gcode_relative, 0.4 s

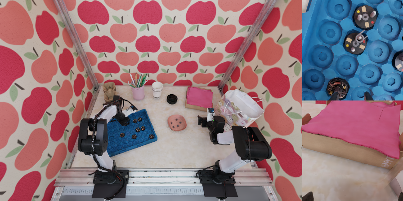R 381 -326 59, 90 -2 -43, 0 -100 6, 93. L 335 249 59, 17 -26 -95, -76 -65 4, 29. Camera -128 80 875, 63 0 -78, 0 -100 0

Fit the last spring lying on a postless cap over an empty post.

T2 G91 G1 X-4.2 Y8.4 Z-4.9 A0.3 B0.1 C4.4 S28.7
